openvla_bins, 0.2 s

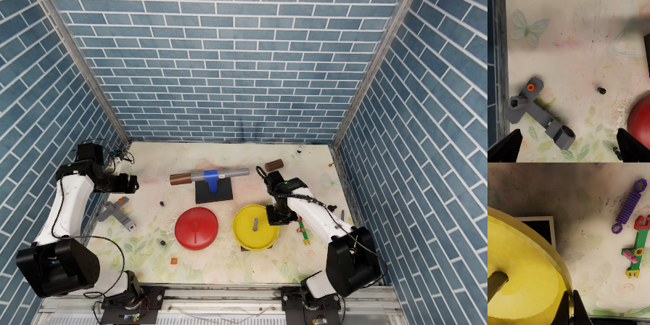R 132 229 836, -1 61 79, 99 -7 7, 4. L -446 90 814, -1 26 97, 100 1 1, 92. Camera 899, 2 -62 -78

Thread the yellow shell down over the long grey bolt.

128 132 133 128 128 128 0 128 128 128 128 128 128 255
